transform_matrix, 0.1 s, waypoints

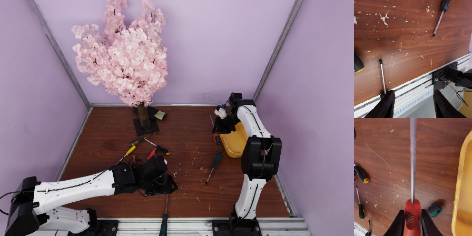R 414 -259 142, 15 39 -91, 13 -92 -37, 20. L 125 -20 142, 14 -55 -82, -8 -83 55, 52. Camera -125 -54 860, 66 0 -75, 0 -100 0
right matrix: 0.980 0.132 0.148 0.414 0.065 -0.919 0.389 -0.259 0.187 -0.372 -0.909 0.142; gripper: 0.020
left matrix: 0.987 -0.085 0.137 0.125 0.005 -0.833 -0.553 -0.020 0.161 0.546 -0.822 0.142; gripper: 0.052

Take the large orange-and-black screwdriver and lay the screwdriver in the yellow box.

right matrix: 0.980 0.167 0.105 0.424 0.158 -0.984 0.082 -0.339 0.117 -0.064 -0.991 0.112; gripper: 0.000
left matrix: 0.984 0.000 0.176 0.055 0.060 -0.940 -0.337 0.010 0.166 0.342 -0.925 0.102
